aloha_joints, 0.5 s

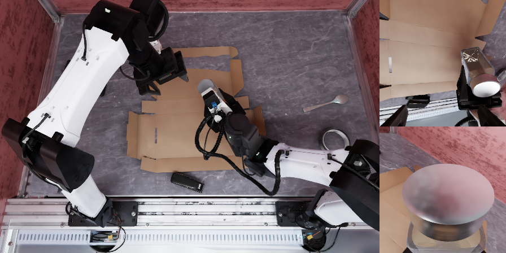R joints 52 95 33 44 29 -13, 324 -23 130, 89 36 -28, 45 -82 37, 47. L joints -25 108 110 -84 20 -41, 320 95 220, -2 -37 -93, 27 -90 35, 80. Camera 19 38 786, 31 1 -95, 0 -100 -2
[-0.430, 1.882, 1.925, -1.465, 0.354, -0.723, 0.86, 0.910, 1.663, 0.572, 0.769, 0.499, -0.221, 0.50]

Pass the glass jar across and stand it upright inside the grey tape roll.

[-0.472, 1.758, 1.822, -1.437, 0.198, -0.584, 0.86, 0.697, 1.495, 0.398, 0.817, 0.304, -0.208, 0.02]
